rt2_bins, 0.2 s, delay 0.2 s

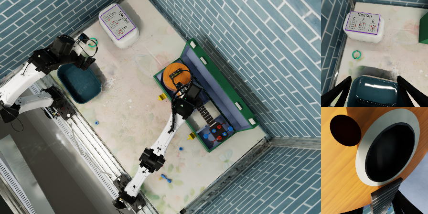R 551 -162 115, 43 -12 -90, 90 -5 44, 48. L 284 344 196, 56 8 -82, 14 -99 0, 94. Camera 307 -181 1269, 8 10 -99, 77 -64 0

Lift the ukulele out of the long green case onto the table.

0 128 128 128 128 129 128 242 128 128 128 128 128 128 0
